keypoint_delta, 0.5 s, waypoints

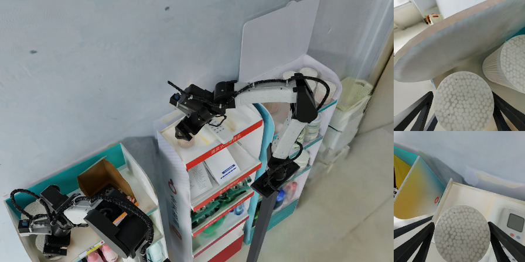R -45 889 846, -50 81 29, 52 1 86, 91. L -465 1024 480, -57 82 -9, -18 -1 98, 93. Camera 1097, 0 73 68, 100 0 0

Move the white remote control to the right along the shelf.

R542422512516516500545520491 L556416520515498529477499517
